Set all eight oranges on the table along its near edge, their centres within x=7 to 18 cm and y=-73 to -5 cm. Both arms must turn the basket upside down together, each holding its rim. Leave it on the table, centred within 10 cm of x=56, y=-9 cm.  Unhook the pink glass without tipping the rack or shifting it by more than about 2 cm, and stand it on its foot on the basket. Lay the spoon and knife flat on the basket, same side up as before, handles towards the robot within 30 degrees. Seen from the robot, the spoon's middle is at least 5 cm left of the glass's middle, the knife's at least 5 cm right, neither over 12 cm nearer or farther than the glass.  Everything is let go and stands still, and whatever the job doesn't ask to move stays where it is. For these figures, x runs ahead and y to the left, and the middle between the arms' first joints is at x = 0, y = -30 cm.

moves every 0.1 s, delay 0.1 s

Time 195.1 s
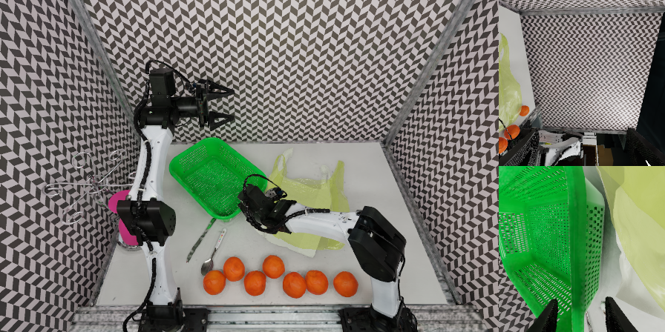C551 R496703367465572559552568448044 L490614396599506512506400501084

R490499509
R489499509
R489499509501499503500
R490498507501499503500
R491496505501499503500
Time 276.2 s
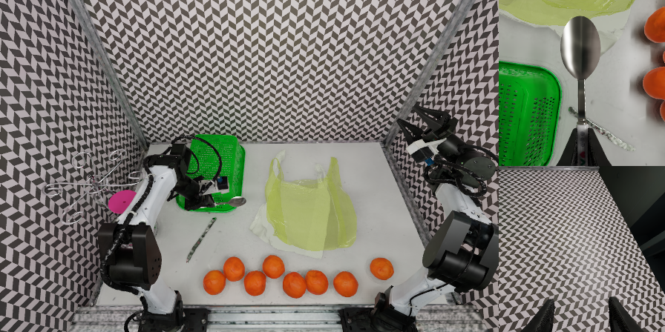C551 R602611382427471562526405485050 L468686361548587508519498402011

L478497548501460499490
L475497551503459500490
L474498553504459500490
L472499554504458501490
L471500554504458501490
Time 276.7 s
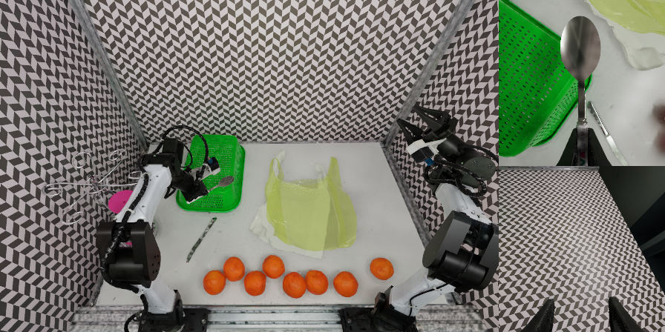C551 R602611382427471562526405485050 L461686373540588526561496421011

L470498555504458501490
L468495557506457501490
L467493557507457501490
L467493555507457502490
L466493555507457502490
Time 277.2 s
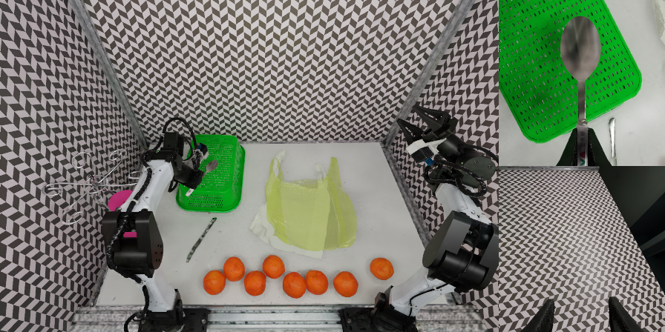C551 R602611382427471562526405485050 L453689386524589538589496454011

L467496554507459502490
L470499552507462502490
L475506549506473502490
L479512546507483502490
L485508535507490502490
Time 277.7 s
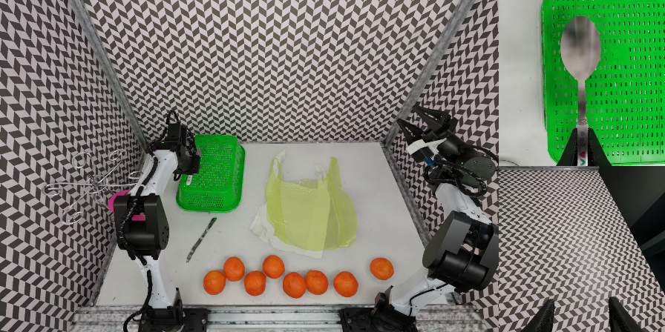C551 R602611382427471562526405485050 L445692401505590544600498493011

L489500525507494502490
L490491521508495502490
L490487520509496502490
L490489519508497502490
L490489518508497502490
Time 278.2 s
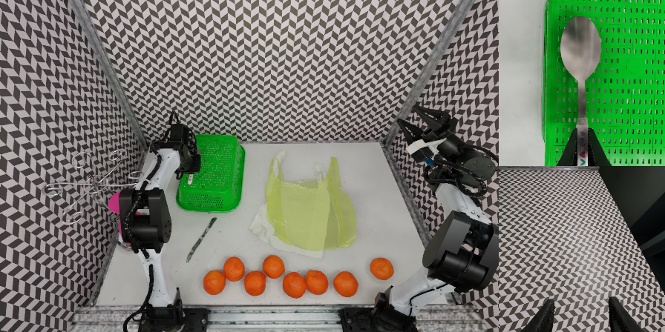C551 R602611382427471562526405485050 L444696404503590543600498497011

L490490518507497502490
L490490518507497502490
L490490518507497502490
L490491517507497502490
L491492516507497502490
L492493514506497502490
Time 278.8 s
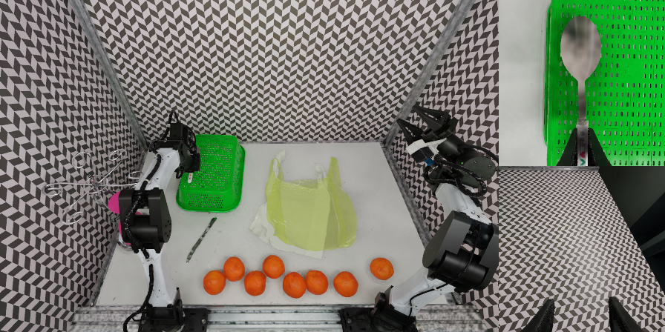C551 R602611382427471562526405485050 L444695405503589545600498498011

L493495512505498502490
L494495512505498502490
L494495511504498502490
L494495511504498502490
L494495511504498501490
L494496510504498501490
L495497510504498501490
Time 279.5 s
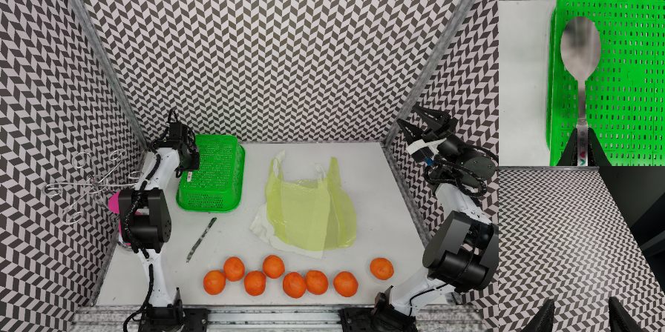C551 R602611382427471562526405485050 L443694406502589546600499498011

L495497510504498501490
L495497510504499501490
L495497510504499501490
L495497510504499501490
L495497510504499501490
L495497510504499501490
L495497509503499501490
L496498507
L498497504
L499498502
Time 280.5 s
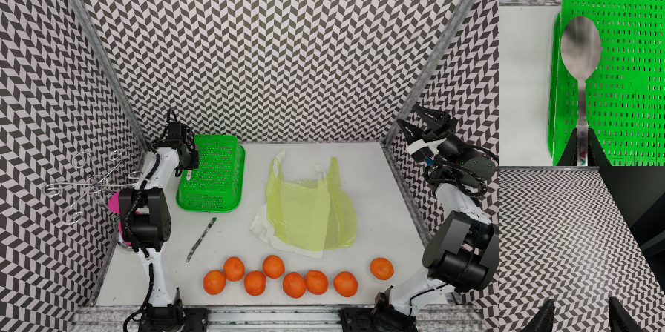C551 R602611382427471562526405485050 L442694408502588548600499499011

L499498502
L499497502
L499498502
L499498502
L499498502
L499497502
L499498502
L499498501
hold
L499504503
L499508505
L499511506
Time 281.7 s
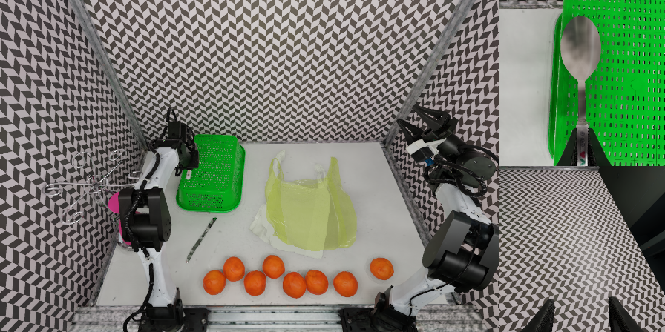C551 R602611382427471562526405485050 L442694409501587549600499499011

L499509504
L499508504
L499507503
L499510504
L499511503
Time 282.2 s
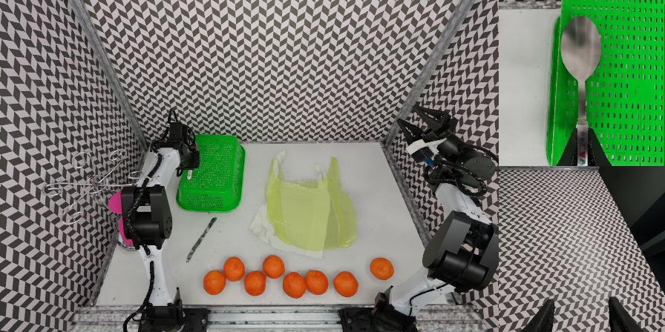C551 R602611382427471562526405485050 L442697411501587549600499499011

L499511503
L499508501
L499505500
L499504499
L499504498
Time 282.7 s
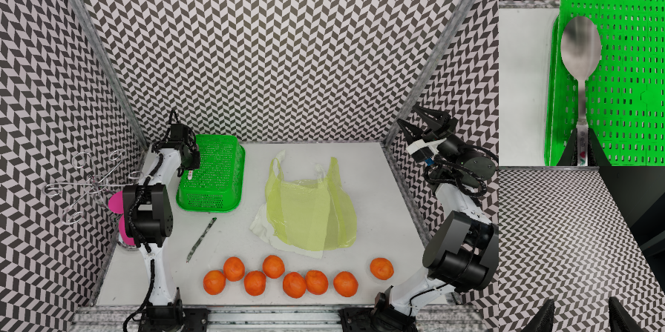C551 R602611382427471562526405485050 L442699412501587550600499499011

L499504498
L499504498
L499504498
L499504498
L500504498
L499504498
L499504498
L499504498
L499504498
L499504498499499501525
L500504498499499501525
L500504498499500501519
L501504497
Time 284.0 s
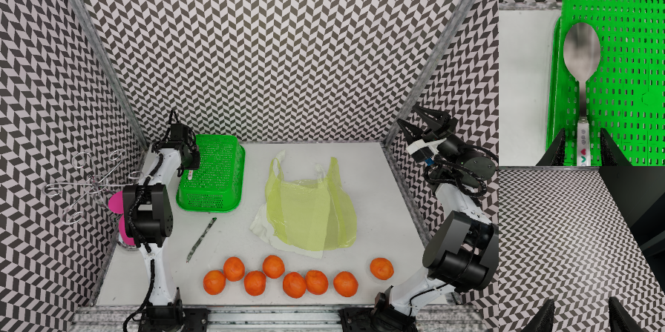C551 R602611382427471562526405485050 L442698412500587550600500500034

L501492497
L501480497
L503469493
L505464488498502500500
L515476463492507501500
L524482443489512501500
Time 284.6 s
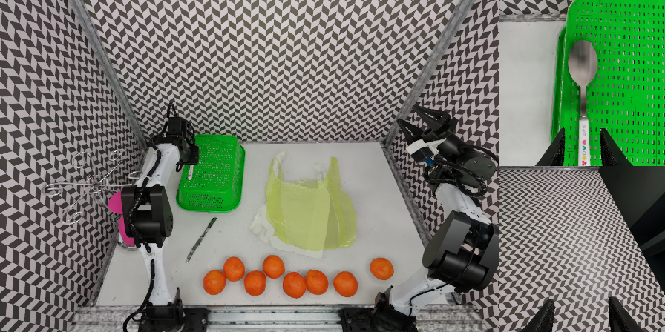C551 R602611382427471562526405485050 L441691412500586550600500500035

L530486428488516502500
L535491423488519502500
L532501424487519502500
L527511425486519502500
L521522426486517502500
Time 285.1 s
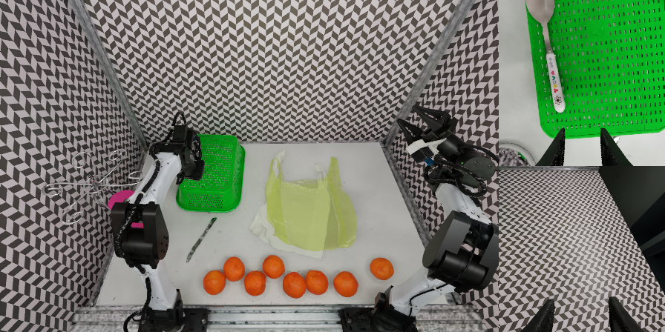C551 R602611382427471562526405485050 L451690386504593536598503481035

L517528427486516502500
L513532430487515502500
L510534435488515502500
L508535438490515501500
L508536440491515501500
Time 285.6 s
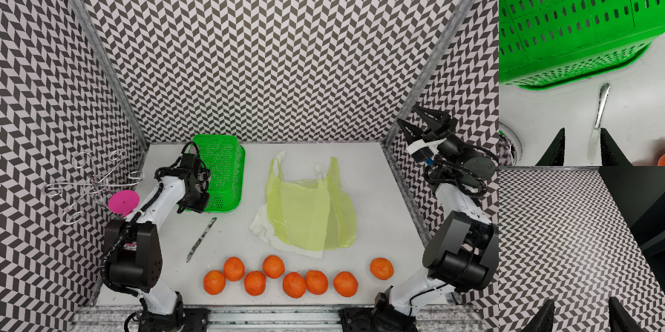C551 R602611382427471562526405485050 L454703362505598519594502466035

L507522460494511500500
L507508479498508499500
L506498494501504498500
L505497494500503498500
L505497491499503498500
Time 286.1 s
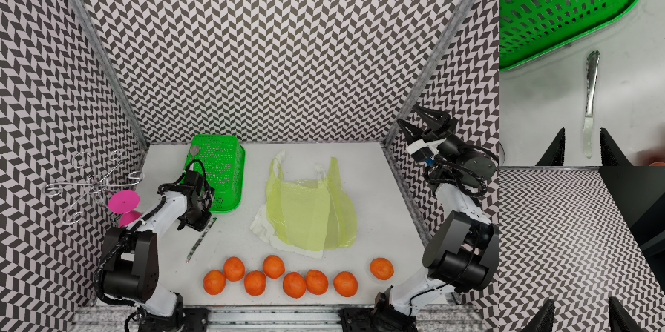C551 R602611382427471562526405485050 L455711352504599513590502457035

L505497490499503498500
L505497490499502498500
L505498490498502498500
L504498489498502498500
L504498489498502498500
L504498489498502498500
L505498489498502498500
L505498489498502498500
L504498490498502499500
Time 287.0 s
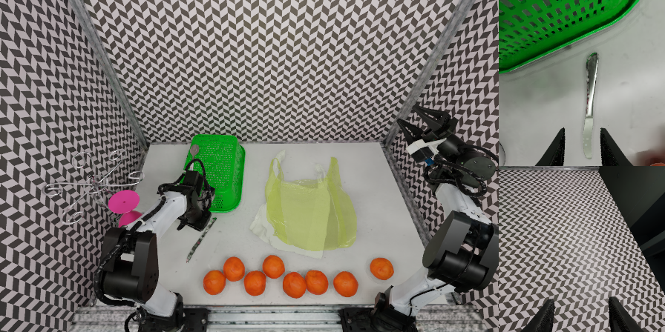C551 R602611382427471562526405485050 L455710353505599514590502457035

L503500489498502499500
L503500489497502499500
L503510489497502499500
L504519490
L504527490
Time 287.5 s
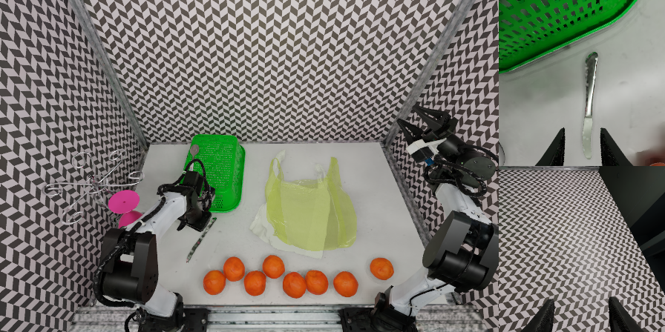C551 R602611382427471562526405485050 L455711352505599514590501457035

L505528493498501499500
L505522495
L505519496
L505516497
L504517495
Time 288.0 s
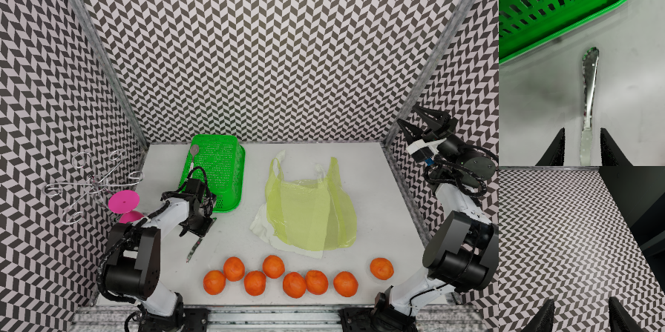C551 R602611382427471562526405485050 L456719351505599514590501456035

L504513494
L503512494
L503512494
L503514492497501499500
L503515491497500499500
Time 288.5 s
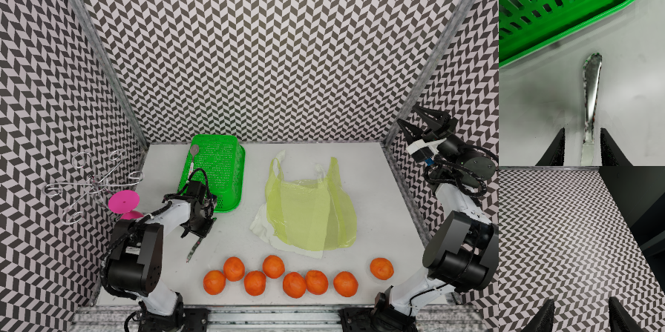C551 R602611382427471562526405485050 L456722352505599515590502456035

L503513491497500499500
L503510492497500499500
L503507492497501499500
L503506492497501499500
L503506491496501499500
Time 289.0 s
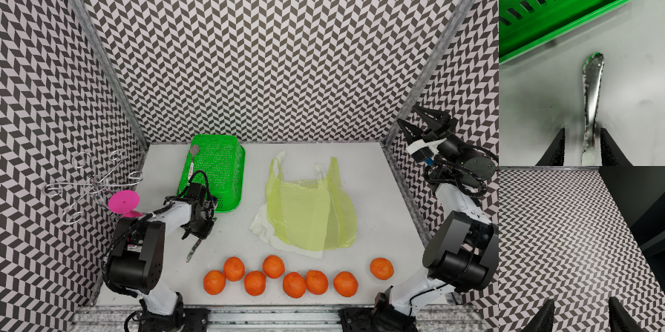C551 R602611382427471562526405485050 L456725352505599516590502456035

L503506490496500500500
L503506490496500500500
L503505490496501500500
L502505490496500500500
L501506490496500500500
L501506490496500500500
L502505490496500500500
L501506490496500500500
L501505490496500500500
L501506488496500500500
L502507486496500500500
L502506486496500500500
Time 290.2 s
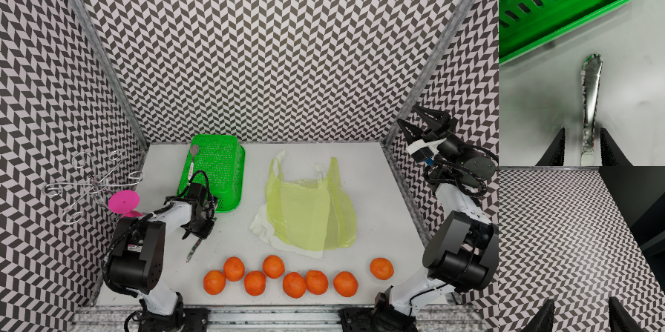C551 R602611382427471562526405485050 L456725352506599515590502456035

L502505488496500499500
L502504489497500499500
L502504489497500499500
L502504489497500500500
L502504489496500500500
L502504489496500499500
L502504489496500499500
L502504489496500500500
L502504489497500500500
L502504489497500500500
L502504489496500500500
L502504489496500500500
L502505489497500499465
L502506489497500499465
L501506489497500500486
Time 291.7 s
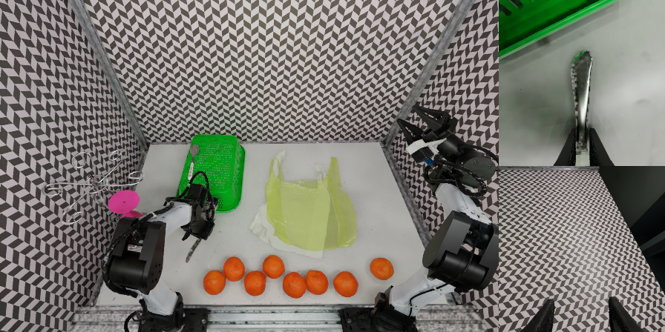C551 R602611382427471562526405485050 L457725351506599515590501456013

L500506489497500500488
L500505490497500501488
L500505490496500501488
L500491489496500501490
L501477489496500500490
L503464488497501500490
L504455490
L504467490499514500490
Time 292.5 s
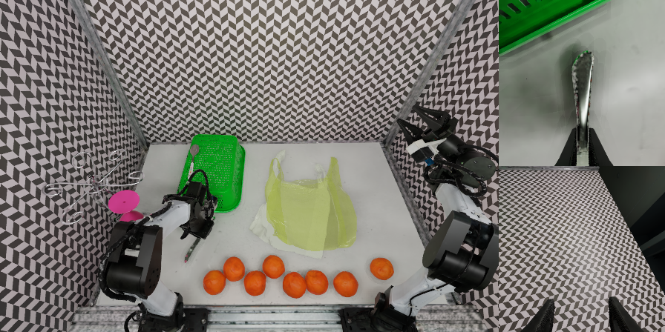C551 R602611382427471562526405485050 L457717351507599515589501455013

L503482487497527501490
L502495485495538502490
L504497487496545501490
L505497491497548500490
L505498492497549499490
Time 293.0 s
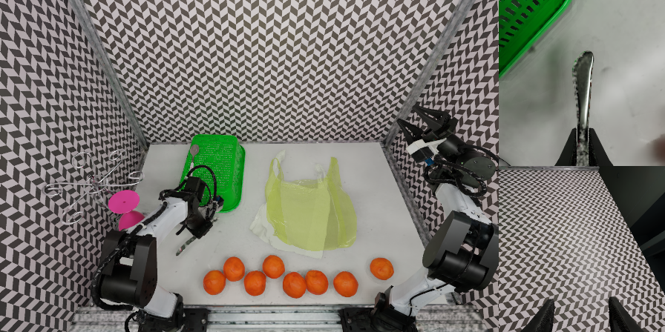C551 R602611382427471562526405485050 L457713348509599511569502428013

L505500491497549499490
L505500490497549499490
L505500489497549499490
L506499489496550498490
L506499489496550498490
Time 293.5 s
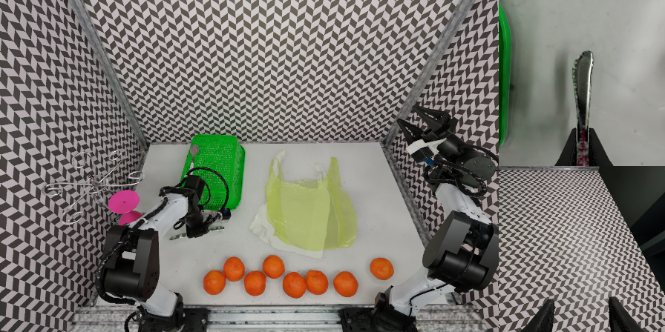C551 R602611382427471562526405485050 L458714348511599505518503402013

L506500488496550498490
L505500488496536498490
L504499488496523498490
L504498490496512498490
L504498491495506498490
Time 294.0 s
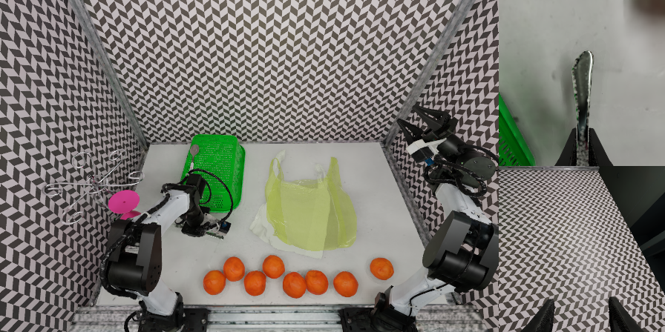C551 R602611382427471562526405485050 L459714347511599500474503404013

L504498491495504498490
L504498491495502498490
L504498490495502498490
L504498490495501498490
L504498490495501498490
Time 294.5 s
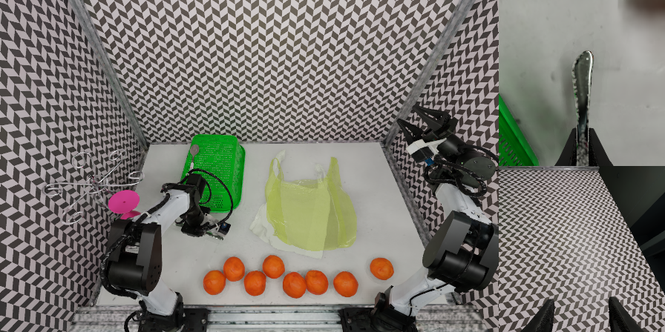C551 R602611382427471562526405485050 L459714347511599499470503405013

L504498491495501498490
L504498490495501498490
L504498490495501498490
L504498491495501498490
L504505491495501498490
L504513491495501498490
L504518490495501498490
L504520489495501498490
L504518489495501498490
L504512490496501498490
L504511490496501498490
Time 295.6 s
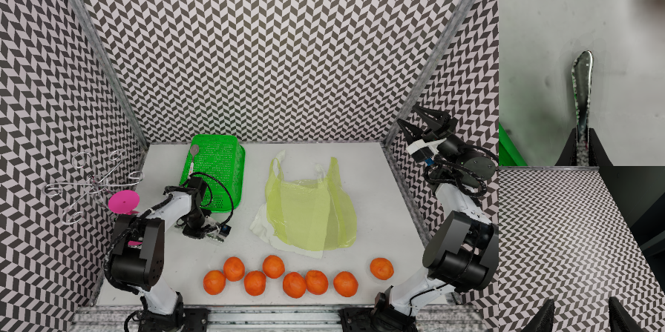C551 R602611382427471562526405485050 L459719348511599499470502405013

L504511489495501498490
L503513488495501498490
L503514488495501498490
L503513487495501498490
L504510488495501498490
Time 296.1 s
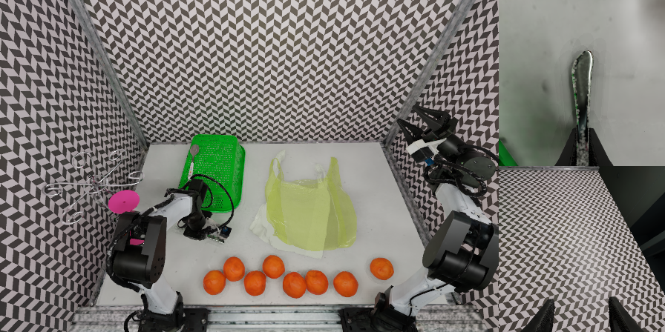C551 R602611382427471562526405485050 L459723348511599500470503405013

L504507488495501498490
L504505488495501498490
L504504487494501498490
L503504486494501498490
L502504487494501498490
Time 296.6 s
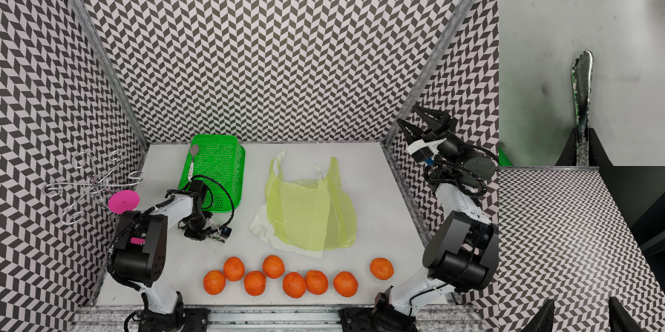C551 R602611382427471562526405485050 L459724348512599500470504405013

L502503487495501498490
L503503488495501499490
L503503488495501499490
L502502489495501499490
L501502489495500499490
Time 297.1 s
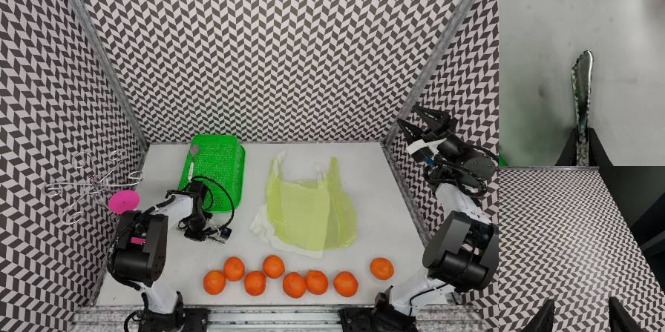C551 R602611382427471562526405485050 L459724348512599499470503405013

L502502489495500499490
L502502489495500499490
L502502490495500499490
L501502489495500499490
L502502489495500499490
L502502490495500499490
L502502490495500499490
L501502490495500499490
L502502490495500499490
L502501490496500499490
L502501490496500499528
L502500490496500499528
L502499490496500499521
L501499490496500499500
L501488490496500499500
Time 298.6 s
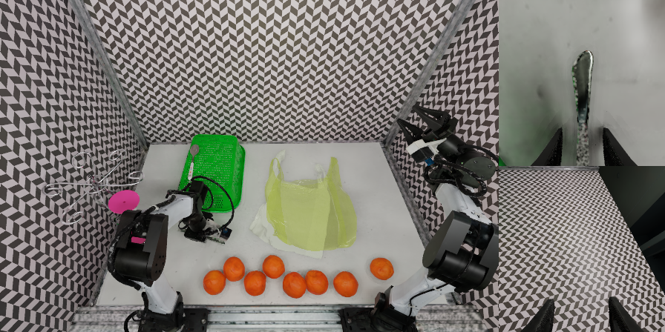C551 R602611382427471562526405485050 L459724348512599499470503405039

L500478490496500499500
L500467492496497499500
L500459495498493499500
L501461494497474501500
L500467490495455503500
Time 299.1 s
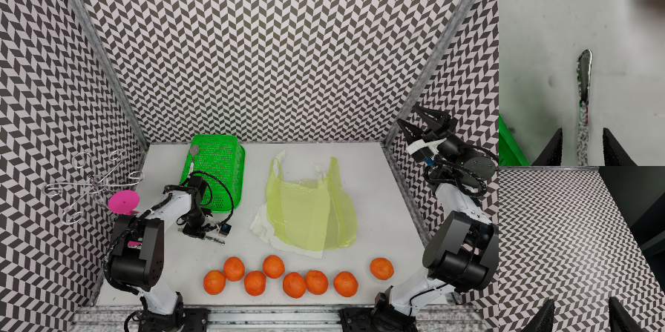C551 R602611382427471562526405485050 L459716348512599499473503404039

L499471489493441505500
L498471491493434507500
L498471493494430508500
L497470493495428508500
L496476493499427505500
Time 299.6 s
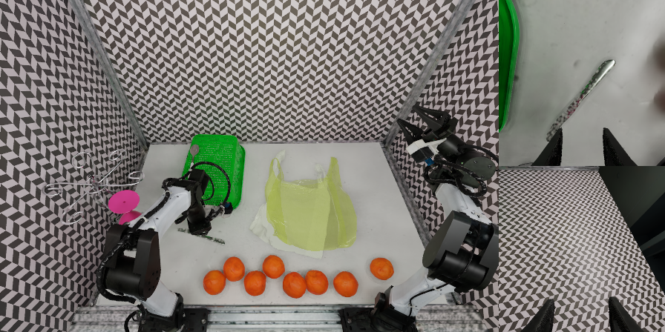C551 R602611382427471562526405485050 L460707347507600501540498408039

L495482493503427503500
L495488494509427500500
L496495494512427499500
L496500497515428498500
L496501502518428497500
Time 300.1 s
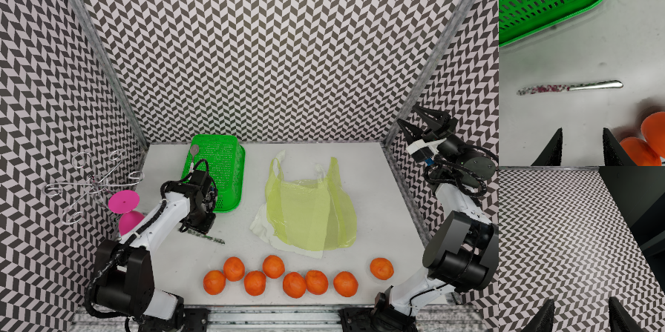C551 R602611382427471562526405485050 L460702344501599510595502470039

L495505506520428502500
L495509507520427506500
L494514507519427510500
L490519505519425513500
L487521502518425515500
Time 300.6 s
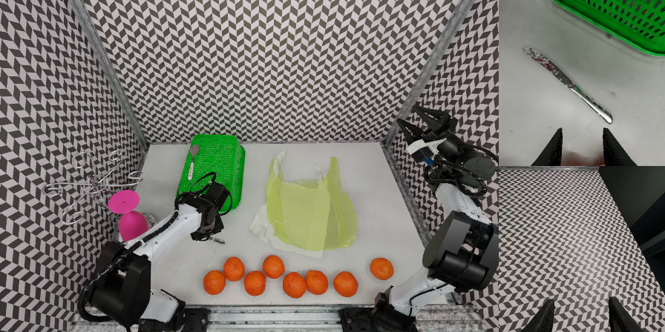C551 R602611382427471562526405485050 L462709344479595522582506556039

L487516502520425517500
L488503504518445513500
L488494502514466510500
L486489498509482507500
L489490498505491507500
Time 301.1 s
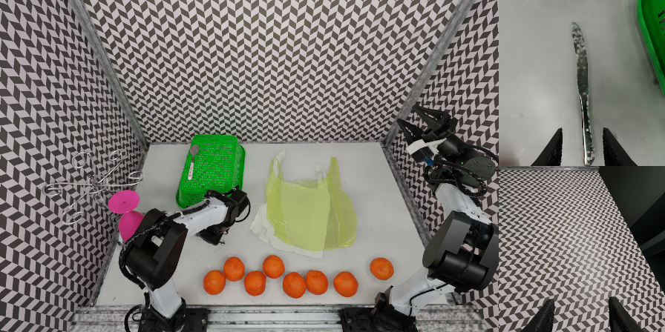C551 R602611382427471562526405485050 L462715346458589515536502593039

L491490498503496506500
L492491498501498506500
L492491498501499506500
L492491498500500506500
L492491498500500506500
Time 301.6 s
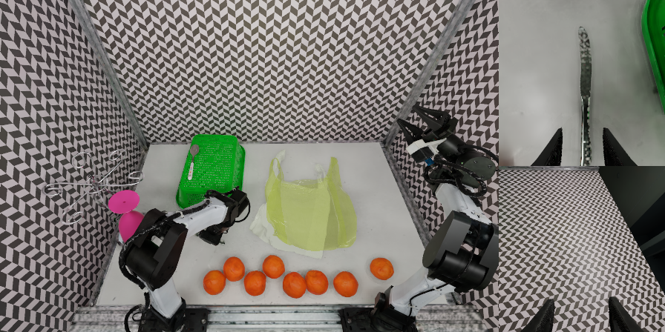C551 R602611382427471562526405485050 L461715346456589515531499595039

L492491498500500506500
L493491498500500506500
L493491498500500506500
L493491498500500506500
L492492498500500506500
L492492498500501506500
L494493498500501505500
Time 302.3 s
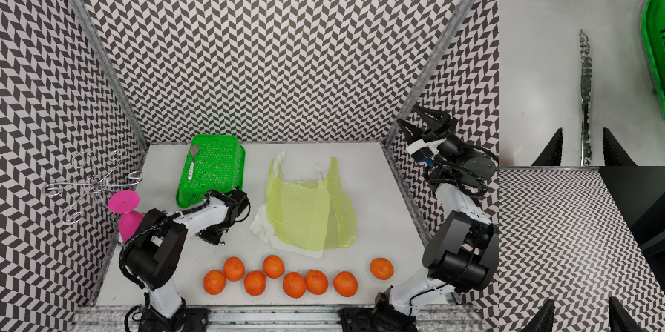C551 R602611382427471562526405485050 L461714346455588515530499595039

L495494498500501504500
L495494498500500504500
L495495498499500504500
L495495498499500504500
L495495498500500504500
L495495498500500504500
